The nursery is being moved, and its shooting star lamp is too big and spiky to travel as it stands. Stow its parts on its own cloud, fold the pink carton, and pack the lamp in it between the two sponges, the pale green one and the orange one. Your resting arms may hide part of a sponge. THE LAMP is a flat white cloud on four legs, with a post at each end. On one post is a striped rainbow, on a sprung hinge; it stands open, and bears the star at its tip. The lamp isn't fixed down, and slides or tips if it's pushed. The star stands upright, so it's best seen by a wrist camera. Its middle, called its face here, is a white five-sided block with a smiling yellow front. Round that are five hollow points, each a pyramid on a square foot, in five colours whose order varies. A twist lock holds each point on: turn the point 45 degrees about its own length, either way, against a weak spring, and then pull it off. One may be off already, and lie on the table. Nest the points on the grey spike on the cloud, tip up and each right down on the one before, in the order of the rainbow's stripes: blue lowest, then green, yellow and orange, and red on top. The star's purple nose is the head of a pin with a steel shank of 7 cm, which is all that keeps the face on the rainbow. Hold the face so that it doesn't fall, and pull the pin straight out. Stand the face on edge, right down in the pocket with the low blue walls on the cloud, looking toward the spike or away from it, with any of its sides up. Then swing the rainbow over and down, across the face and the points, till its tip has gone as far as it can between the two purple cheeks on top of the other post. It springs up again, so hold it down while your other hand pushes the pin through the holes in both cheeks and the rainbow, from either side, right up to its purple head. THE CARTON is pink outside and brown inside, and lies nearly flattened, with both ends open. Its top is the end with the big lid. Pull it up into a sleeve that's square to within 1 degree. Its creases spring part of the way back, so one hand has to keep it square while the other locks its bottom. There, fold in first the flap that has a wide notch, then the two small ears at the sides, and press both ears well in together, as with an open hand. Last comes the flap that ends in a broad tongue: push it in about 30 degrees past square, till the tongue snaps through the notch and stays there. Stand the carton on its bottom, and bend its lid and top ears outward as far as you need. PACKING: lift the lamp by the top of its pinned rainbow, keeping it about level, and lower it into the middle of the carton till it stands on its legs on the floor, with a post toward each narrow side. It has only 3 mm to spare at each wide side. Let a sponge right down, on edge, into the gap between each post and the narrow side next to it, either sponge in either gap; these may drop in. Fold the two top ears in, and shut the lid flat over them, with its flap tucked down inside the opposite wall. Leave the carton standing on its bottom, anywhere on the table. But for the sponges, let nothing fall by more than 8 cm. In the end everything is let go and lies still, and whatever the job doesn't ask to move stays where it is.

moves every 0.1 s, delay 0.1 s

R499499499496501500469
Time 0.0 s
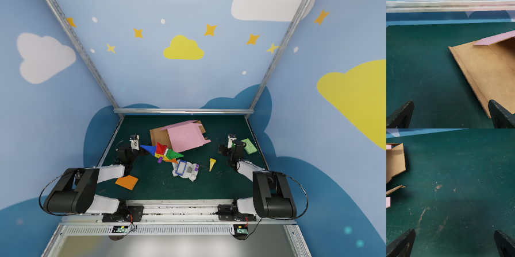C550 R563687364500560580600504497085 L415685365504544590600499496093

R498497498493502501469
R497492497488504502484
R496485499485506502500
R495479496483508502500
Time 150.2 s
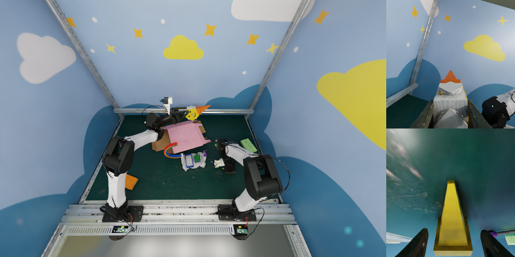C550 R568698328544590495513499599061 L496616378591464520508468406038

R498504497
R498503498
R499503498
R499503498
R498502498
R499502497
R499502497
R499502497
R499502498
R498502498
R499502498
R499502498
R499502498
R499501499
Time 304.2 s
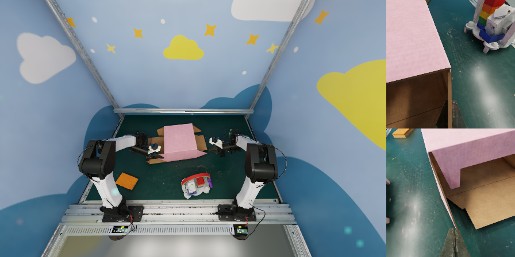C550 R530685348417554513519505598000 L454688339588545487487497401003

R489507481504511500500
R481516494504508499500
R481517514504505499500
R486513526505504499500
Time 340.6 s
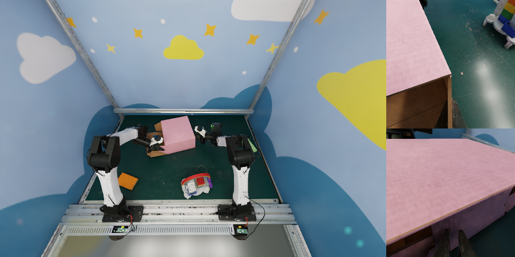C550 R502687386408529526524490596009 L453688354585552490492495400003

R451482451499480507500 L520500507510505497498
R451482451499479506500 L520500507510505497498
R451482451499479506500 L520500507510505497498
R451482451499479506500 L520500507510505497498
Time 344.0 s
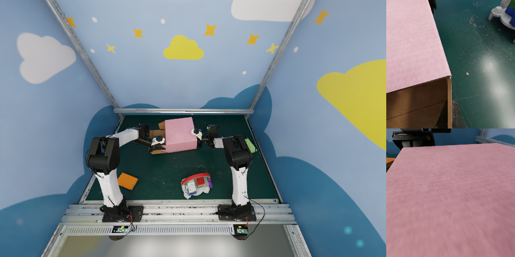C550 R495688378405527516515496599009 L455688356583556494491503400003

R516496500500504501500 L500500499496500498498
R527495502500506500500 L500500498496500498498
R536493504500508500500 L500500498497500498498
R527488503501507501500 L500500498497500497498
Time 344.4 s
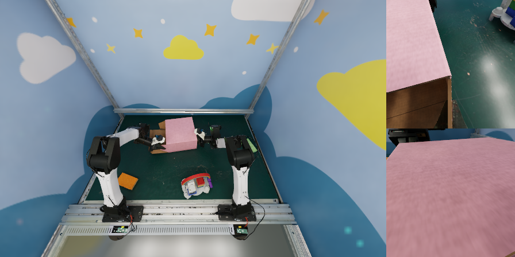C550 R503689381406527521522499598009 L455688357583556494491502400003

R523485501502505500500 L500500498497501497498
R520484500502504500500 L500500498497501497498
R520480501503503499521 L501500497497501498498
R522477503504502498521 L501500496497500498498
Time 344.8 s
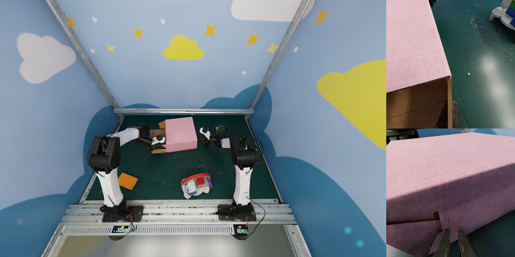C550 R513689382408529527529502596024 L455688357583556493491502400003

R521474504504500496511 L501500496497500498498
R517470505504497495500 L500500496497500498498
R512466505504495494500 L500500496497500498498
R511466502503493494500 L500500496497500498498
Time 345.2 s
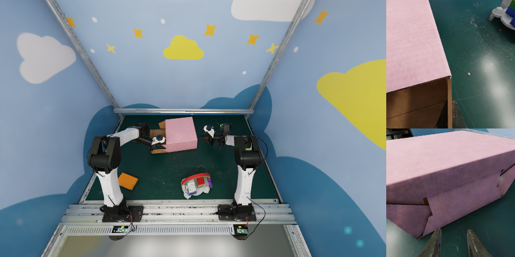C550 R519685386410534527529500596030 L455688357583556493491502400003

R510469499501492494500 L500500496497500498498
R509473496500492494500 L500500496497500498498
R509479494498492494500 L501500496497500498498
R509487493496493493500 L501500496497501498498
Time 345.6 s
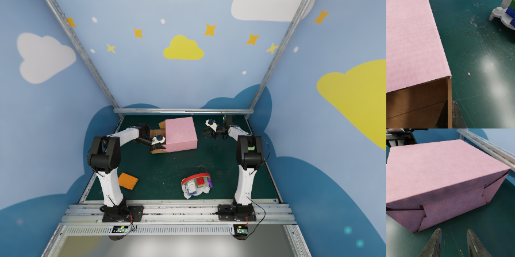C550 R522675389411538523523495597030 L455688357583556493491502400003

R510492494494493493500 L501500496497500498498
R511496494493493492500 L501500496497500498498
R508501492493495493500 L501500496497500498498
R508501491493496493500 L501500496497500498498
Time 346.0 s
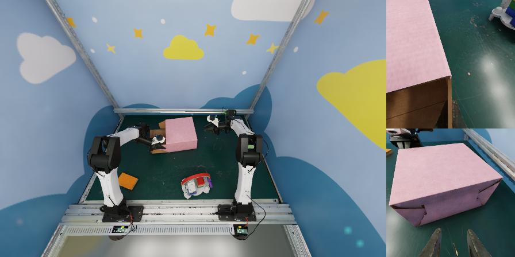C550 R525670391412544516516496599030 L455688357583556493491502400003

R507501491494496493500 L501500496497500498498
R507498496495496494500 L501500496497500498498
R507500495496497495500 L501500496497500498498
R506502494495497495500 L501500496497500498498
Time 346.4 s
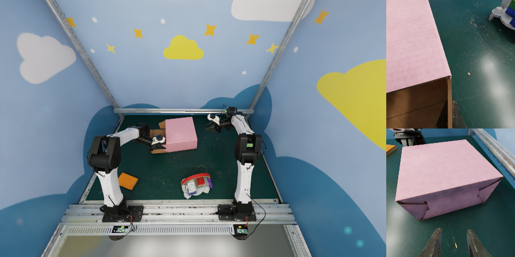C550 R527668391413548513513497599030 L455688357583556493491502400003

R506502494495497495500 L501500496497500498498
R506500496496497495500 L501500496498500498498
R506499495496497495500 L501500496498500498498
R505501494496498496500 L501500496498500498498
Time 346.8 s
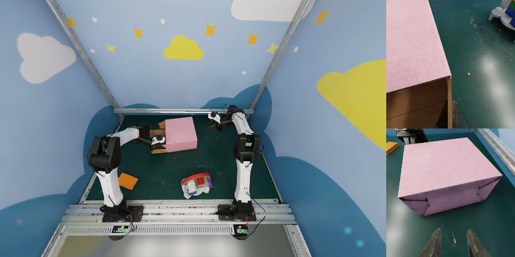C550 R528666392414550510510497599030 L455688357583556493491502400003

R503504494496499496500 L501500496498500498498
R502506493496499497500 L501500496498500498498
R501506495497499498500 L501500496
R501505496 L502500496
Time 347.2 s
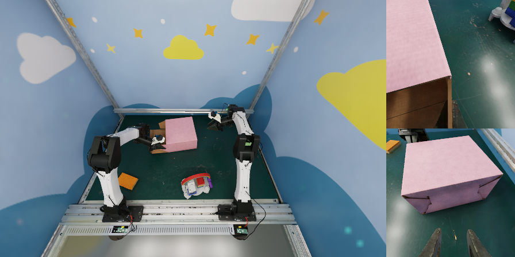C550 R529666392415552509509498600030 L455688357583555493491502400003

R501505497 L502500496
R501504498 L502500496
R501504498 L501500497
R501504498 L501500497
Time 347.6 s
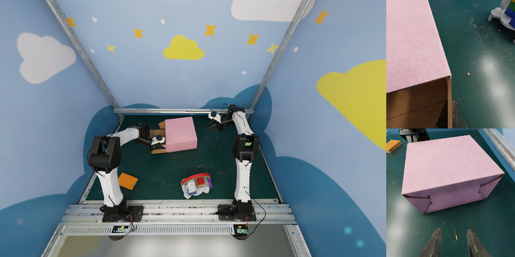C550 R529666391415552508509499600030 L455688357583555493490502400003

R501504498 L502500497
R501504498 L502500497
R501504498 L502500497
R501504498 L501500497
R501504498 L501500497
R501504498 L501500497
R501504498 L501500497
R501504498 L501500497
R501504498 L501500497
R501504498 L501500498
R501503498 L501500498
R500503499
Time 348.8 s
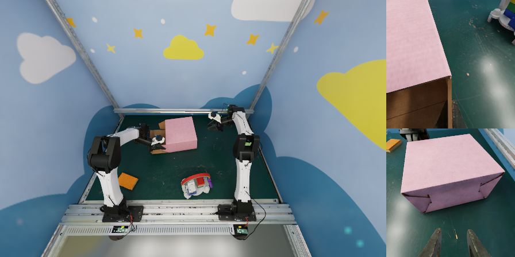C550 R529666391415553508509499600030 L455688356584554493490502400003

R500502499
R500502499
R500502499
R500502499
R488499498499501499540 L500500499499499500498
R477497497499502499540 L500499500501499500498
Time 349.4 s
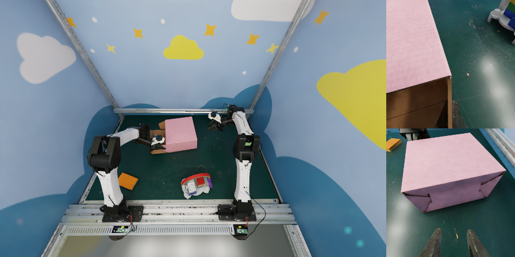C550 R529669391416553507509502600059 L455688356584554493490502400003

R464491496499504498521
R454476497503504498500
R449463500507504499500 L498499501
R463463504508505500500 L498499501500499503498
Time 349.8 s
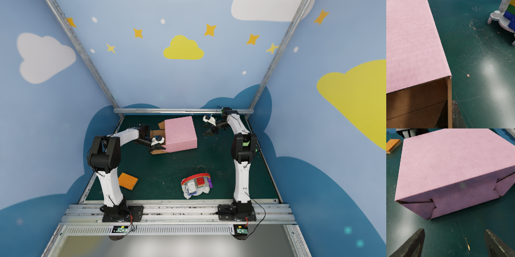C550 R517670388417556505510506599070 L455688356585552493491502400003

R467469505506506500500 L498499501500499503498
R465475504504507499500 L498499501500499503498
R460476502504507499500 L498499501500499503498
R465474501505505499500 L498499501500499503498
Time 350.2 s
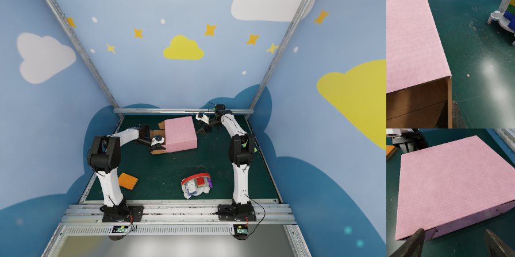C550 R505667387419558508514506599070 L455688356585552493491502400003

R461470501506505500500 L498499501500499503498
R461469502506506500500 L498499501500499503498
R468471503506506501500
R474480503506506501500
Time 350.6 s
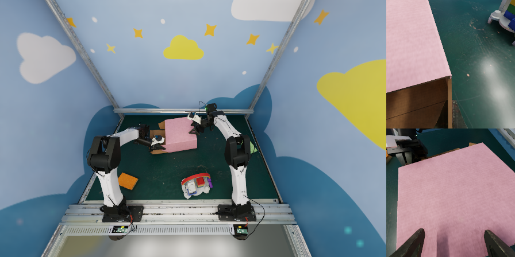C550 R494666386421560510517506598070 L454688356584554494492501400003

R477489503506505502500
R485499504507504502500
R490504505508503502500
R493506506509503503500 L500499504504497499498
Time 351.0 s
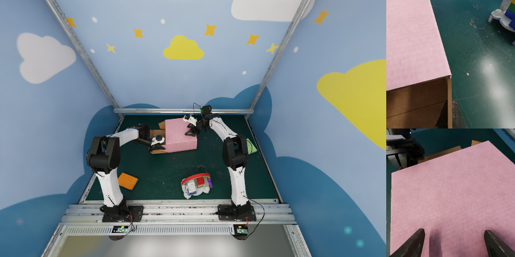C550 R490670386421559513519504598070 L454688356583555494492501400003

R494513504506502502500 L501499507506494499498
R494513503504502501500 L501499507506494499498
R496511502 L501498510508491498498
R497511499499503498500 L502496512510487498498
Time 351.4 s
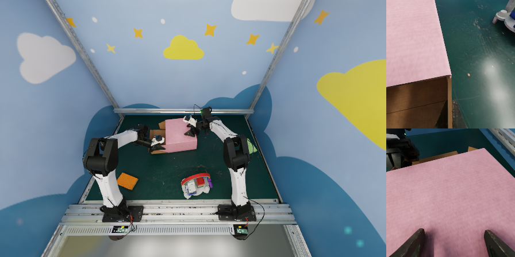C550 R490671387418555516519499598070 L454688356584555500499501400003

R498511499498503497500 L502495511509483498498
R498511498498503497500 L502494510509481498498
R499511499498503497500 L503494511508480498498
R500511499498503497500 L503493511508479498498
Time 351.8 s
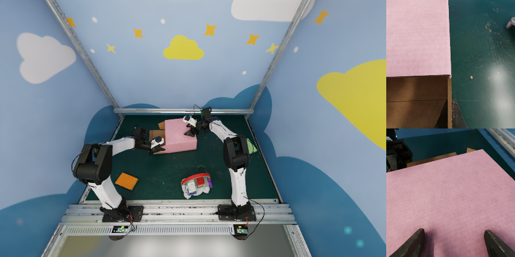C550 R489671387418555516519499598070 L454688354582555517520501402003

R500511499498503496500 L504492511507478498498
R500511499498503496500 L504492510507476498498
R500511498498503496500 L504492509506476498498
R500511499498503497500 L504492509506475498498
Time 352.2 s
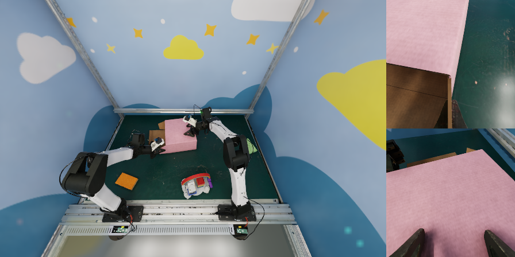C550 R489671387418555516519499598070 L455688354574554540547501412003

R500511499498503497500 L504492508506475498498
R500511499498503496500 L504492507505475498498
R500511499498503496500 L504493507505475499498
R500511499498503497500 L504493506504475499498
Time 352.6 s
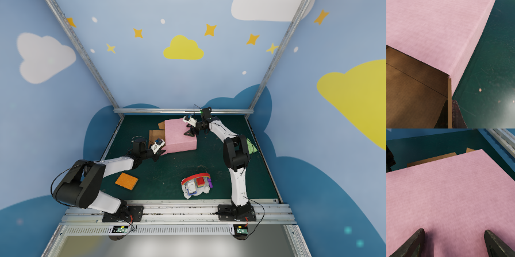C550 R489671387418555516519499598070 L456688353562554556567501425003

R500511499498503497500 L504495506503475499498
R500511498498502497500 L503495505503475499498
R500511498498502497500 L502496505503474499498
R500511497498502497500 L501497504503474499498
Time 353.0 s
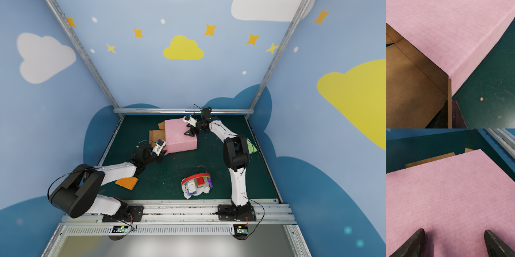C550 R489671388418555517520499598070 L458688353545555570584501446003

R499511497498502497500 L500498504502482500498
R499511497498502497500 L499499504502490500498
R500511497498502497500 L499499505502497501498
R500511497498502497500 L500498504
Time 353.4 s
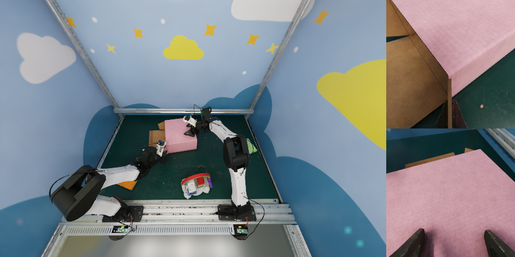C550 R489671388418555517520499598070 L458688353534555577591501459003

R500511497498502496500 L501499504
R500511497498502496500 L502499504
R500511497498502497500 L502499504
R500511497498502496500 L502499504
R500511497498502496500 L502498504
R500511497498502497500 L502499504
R500511497498502497500 L502499504
R500511497498502497500 L502499504
R500511497498502496500 L502499504
R500511497498502496500 L502499504
R504502497498502497500 L502499504
R507493497498502497500 L502498504
R512481497498502497500 L502499504
R516470496498502497500 L502499504
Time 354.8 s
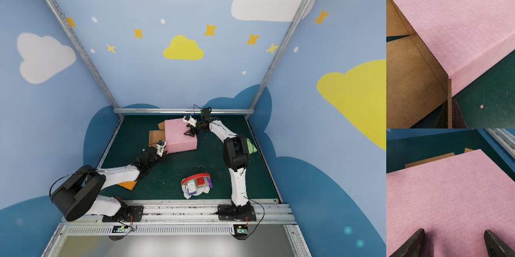C550 R489671387419556516520500598070 L458688353533555577592501460003

R519461494499502498492 L497496501500504504498
R520453495503502500492 L492492498497506508498
R519447493506503503484 L487484496495510514498
R517440491509503505484 L484476494494515519498
